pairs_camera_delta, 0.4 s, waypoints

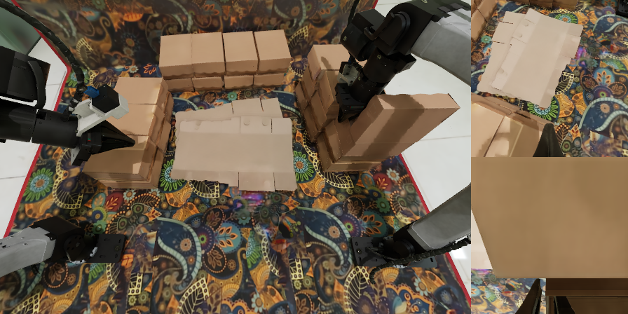R 279 -100 540, 0 46 89, 100 -1 0, 15. L -223 -30 436, 66 14 74, 33 83 -45, 0. Camera 617, -1 -45 -89

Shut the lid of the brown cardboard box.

R: position x=-1 y=-22 z=-28 rotation rx=-1.1 ry=+0.7 rz=+0.3 grip=+1 | L: rotation rx=+0.0 ry=+0.0 rz=+0.1
